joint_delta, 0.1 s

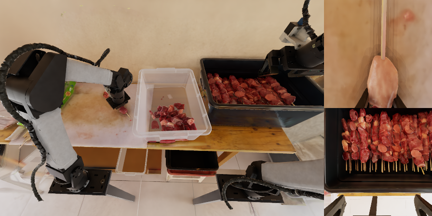R joints -14 77 97 -83 -7 -11, 278 -357 309, 46 1 -89, -1 -100 -1, 93. L joints -17 111 68 -39 -18 -62, 367 252 19, 22 25 -94, 72 -69 -2, 28. Camera -75 -7 562, 62 3 -78, 4 -100 -1

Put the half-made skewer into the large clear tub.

L499459532413520592472
